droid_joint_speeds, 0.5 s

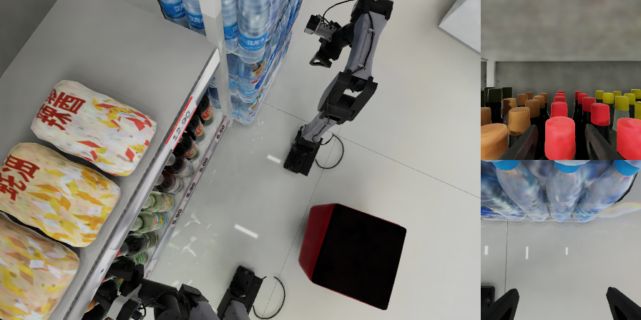R joints -84 93 95 -86 -26 -84, 112 -600 220, 46 -3 -89, 2 -100 5, 92. L joints -3 64 29 62 -2 0, 357 303 369, 89 -1 45, -1 -100 0, 51. Camera 128 4 957, 8 -17 -98, -90 -43 0

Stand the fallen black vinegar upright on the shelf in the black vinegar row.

[0.00, 0.00, 0.00, 0.00, 0.00, 0.00, 0.00, -0.03, -0.55, -0.24, -0.53, -0.02, 0.03, 0.44]
